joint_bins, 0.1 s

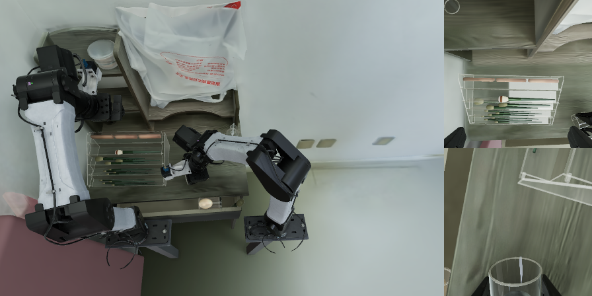R joints 50 99 59 -37 -15 -53, 183 60 35, -6 33 -94, 97 26 3, 45. L joints 13 78 97 -84 7 11, 279 274 300, 45 -1 -89, 0 -100 1, 95. Camera -148 -31 858, 48 -3 -88, -4 -100 1

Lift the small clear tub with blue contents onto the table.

128 128 128 128 127 128 109 128 128 128 128 128 128 255
